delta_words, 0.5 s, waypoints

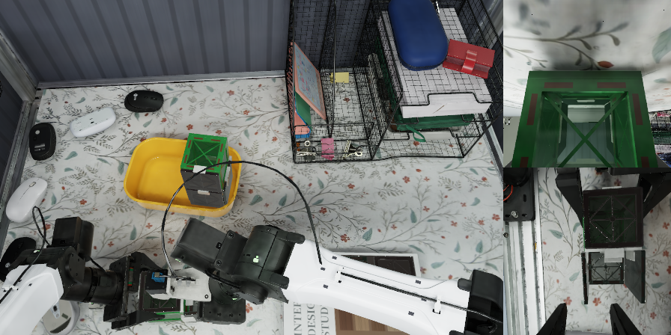R -82 717 151, -39 92 -4, -1 4 100, 38. L -185 802 179, 71 70 3, -5 0 100, 77. Camera 864, -1 87 49, 100 1 0

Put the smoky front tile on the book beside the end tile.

R left 4 down 31 near 3 tipaway 3 ccw 3 tipright 3 close 1 L left 4 down 4 tipleft 2 close 41
